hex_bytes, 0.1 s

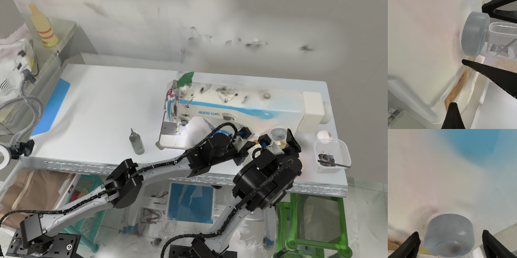R 299 856 554, 11 4 99, 71 -70 -5, 76. L 216 914 556, 88 22 43, 44 0 -90, 0. Camera 931, 0 83 56, 100 0 0

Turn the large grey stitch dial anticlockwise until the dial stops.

8038058038007FCA282F7800800800800800800FFF
